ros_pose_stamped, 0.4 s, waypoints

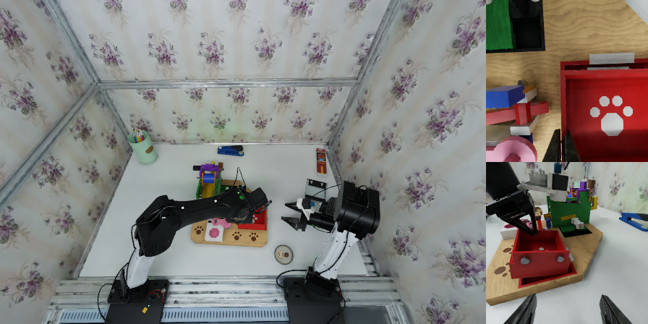R 276 -245 76, 36 92 -13, 93 -36 -2, 61. L 260 -48 66, 32 3 -95, -8 -100 -6, 4. Camera -127 -60 887, 64 -1 -77, -1 -100 0
right_pose: {position: {x: 0.2761, y: -0.2451, z: 0.0765}, orientation: {x: -0.623, y: -0.420, z: -0.541, w: 0.377}}
right_gripper: {position: 0.0606}
left_pose: {position: {x: 0.2598, y: -0.0475, z: 0.0664}, orientation: {x: -0.986, y: 0.044, z: -0.159, w: 0.022}}
left_gripper: {position: 0.0039}

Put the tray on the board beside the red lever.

right_pose: {position: {x: 0.2761, y: -0.2449, z: 0.0794}, orientation: {x: -0.621, y: -0.421, z: -0.544, w: 0.375}}
right_gripper: {position: 0.0602}
left_pose: {position: {x: 0.2586, y: -0.0524, z: 0.0607}, orientation: {x: -0.986, y: 0.043, z: -0.159, w: 0.017}}
left_gripper: {position: 0.0000}
